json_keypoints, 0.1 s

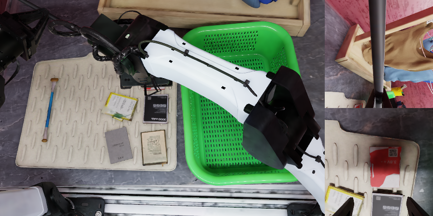R 315 108 70, 25 4 -97, 7 -100 -2, 73. L 402 325 206, 85 -50 -18, -4 -41 91, 10. Camera 7 11 705, 34 9 -94, 3 -100 -8
{"right": {"points": [285.3, 103.0, 186.6, 312.1, 154.2, 71.5, 318.3, 61.0, 69.4]}, "left": {"points": [300.8, 385.3, 227.9, 401.6, 319.1, 219.5, 402.9, 331.3, 192.1]}}

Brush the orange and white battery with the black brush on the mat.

{"right": {"points": [288.5, 101.6, 182.6, 316.3, 148.7, 65.9, 322.6, 55.3, 67.3]}, "left": {"points": [300.8, 385.3, 227.8, 401.8, 321.1, 214.9, 402.7, 329.2, 196.7]}}
